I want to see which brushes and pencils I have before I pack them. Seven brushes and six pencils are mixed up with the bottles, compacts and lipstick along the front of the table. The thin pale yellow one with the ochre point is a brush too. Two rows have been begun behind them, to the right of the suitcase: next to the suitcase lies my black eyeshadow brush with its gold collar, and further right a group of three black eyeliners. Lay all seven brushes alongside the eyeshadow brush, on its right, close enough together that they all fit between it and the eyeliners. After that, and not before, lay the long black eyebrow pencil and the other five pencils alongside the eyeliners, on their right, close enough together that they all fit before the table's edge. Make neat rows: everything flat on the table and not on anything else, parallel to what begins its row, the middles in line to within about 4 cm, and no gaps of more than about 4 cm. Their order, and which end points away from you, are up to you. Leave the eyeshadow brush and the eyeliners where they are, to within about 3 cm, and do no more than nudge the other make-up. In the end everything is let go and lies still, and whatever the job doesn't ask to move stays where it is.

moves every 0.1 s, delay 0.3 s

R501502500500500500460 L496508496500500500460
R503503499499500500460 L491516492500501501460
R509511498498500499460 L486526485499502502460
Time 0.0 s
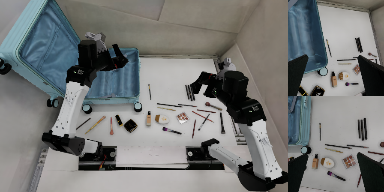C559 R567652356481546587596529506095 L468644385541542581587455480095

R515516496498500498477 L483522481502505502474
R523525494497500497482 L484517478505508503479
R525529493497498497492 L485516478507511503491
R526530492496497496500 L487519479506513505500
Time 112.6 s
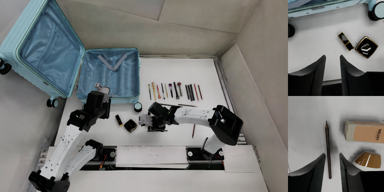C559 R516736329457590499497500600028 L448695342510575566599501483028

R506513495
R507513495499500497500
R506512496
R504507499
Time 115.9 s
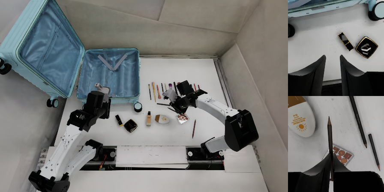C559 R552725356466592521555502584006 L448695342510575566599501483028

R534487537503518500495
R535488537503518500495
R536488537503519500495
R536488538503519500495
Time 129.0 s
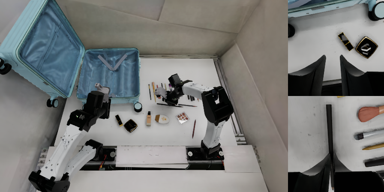C559 R540740373458591505514501599007 L448695342510575566599501483028

R501497500
R501494499
R501483500
R501472500
R513457505500506499494
R524443514502513500494
R536446519503519501494
R545456521503524500494
R548471519502526499494
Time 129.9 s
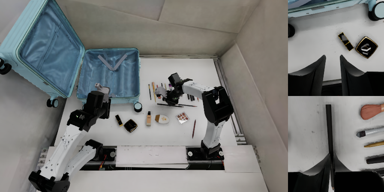C559 R541735373460591502516504599007 L448695342510575566599501483028

R547481518501526499494
R546484520502527499494
R547484522503528499494
R547485523504529498494
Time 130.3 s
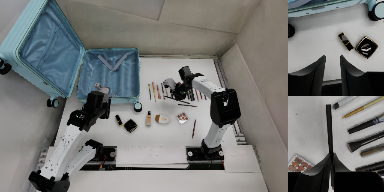C559 R555728379461591512539505592007 L448695342510575566599501483028

R547485526505529498494
R547486528506530498494
R548487529506530498494
R548487531506531498494
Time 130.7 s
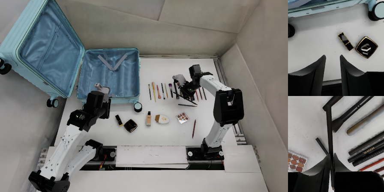C559 R567728382465592518559506580007 L448695342510575566599501483028

R548488532506530497494
R549490532506530497494
R550491531505530497494
R551490530505530497494
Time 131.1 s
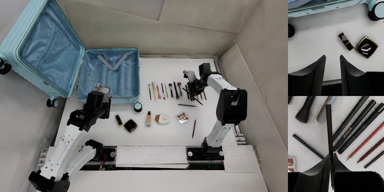C559 R582728388474592528582505557007 L448695342510575566599501483028

R552490531505529497494
R551491530505528496494
R551493529505527496494
R546496527506523496494
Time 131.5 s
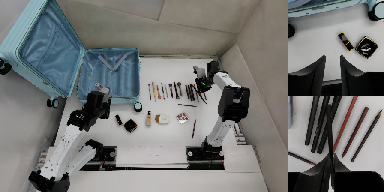C559 R593729393482593533593505537007 L448695342510575566599501483028

R541498526507520496494
R533499525508513496494
R527499526509507495494
R521498522508504495494
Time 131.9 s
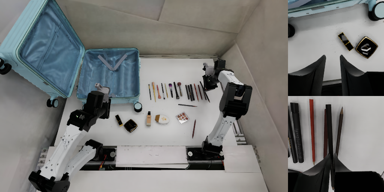C559 R606731398491593536599504514007 L448695342510575566599501483028

R518498519507503495494
R515497515506503495494
R514497513506503496494
R513497511505503496494
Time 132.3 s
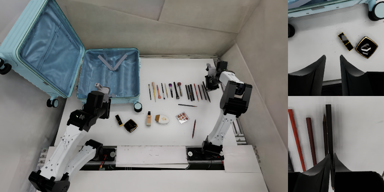C559 R610736402494592538600504507007 L448695342510575566599501483028

R512499509505503496494
R511501505503503497494
R510503502501503497494
R509504499500503497494
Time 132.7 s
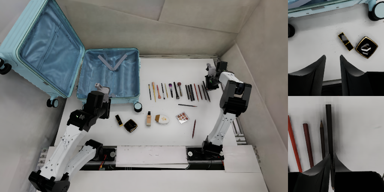C559 R611737403494591540600503507007 L448695342510575566599501483028

R509503499500503497494
R509500500501503497494
R509499500501503497494
R509499499501503497494
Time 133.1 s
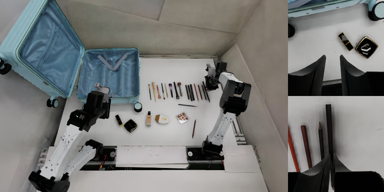C559 R611739404494591540600503507007 L448695342510575566599501483028

R509499499501503497494
R509499499500503497494
R508498498500502497494
R508498498500502497494
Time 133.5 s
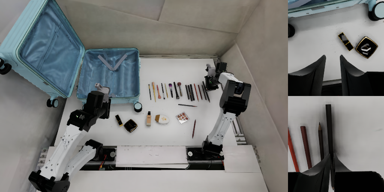C559 R611739404495591540600503507007 L448695342510575566599501483028

R508498498500502498494
R507498498
R505498498
R502498499
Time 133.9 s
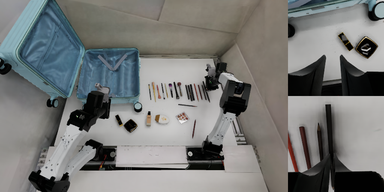C559 R612739404495591541600502506007 L448695342510575566599501483028

R499498499
R499498499
R499498499
hold
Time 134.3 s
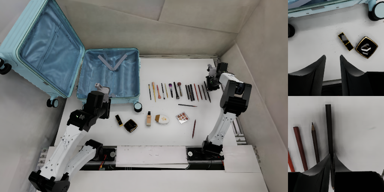C559 R614739403498591541600500504007 L448695342510575566599501483028

R499498499
R499498499
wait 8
R498499501
R499499502
R499499502
R499499502
R499499502501500500521
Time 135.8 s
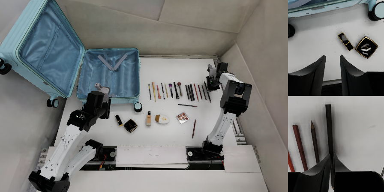C559 R614739403498592540600501505007 L448695342510575566599501483028

R499499502501500500521
R499494502501500500519
R499490503
R499478503
R500466504
R492456491
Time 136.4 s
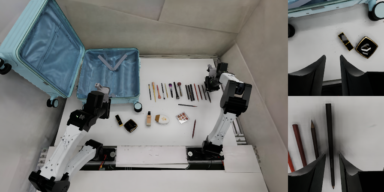C559 R614739402497592539600501505027 L448695342510575566599501483028

R485449479504500499500
R479460467503501499500
R477478459501503500500
R475497459499504501500
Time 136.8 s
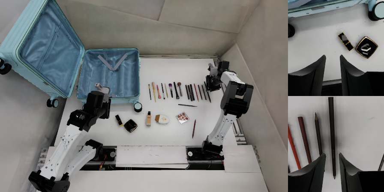C559 R613732400497592539600501505027 L448695342510575566599501483028

R476508459497506501500
R478506463499507500500
R479500468502508499500
R480497471504509499500
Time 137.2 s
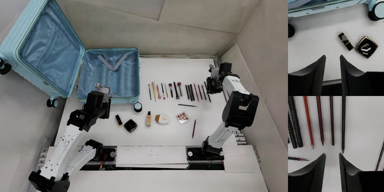C559 R606724384498592539600501504027 L448695342510575566599501483028

R481497472504510499500
R482499471504511499500
R481501470503512500500
R481502468502512500500
